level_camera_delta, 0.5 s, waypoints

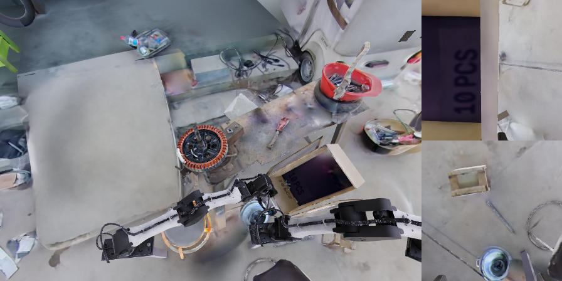R 691 833 56, 26 96 -4, -46 9 -88, 65. L 303 1039 314, 79 60 12, -58 80 -15, 6. Camera 1529, -2 86 52, 100 2 0

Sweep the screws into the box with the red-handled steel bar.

R499504500500500501501 L516419512499493484494
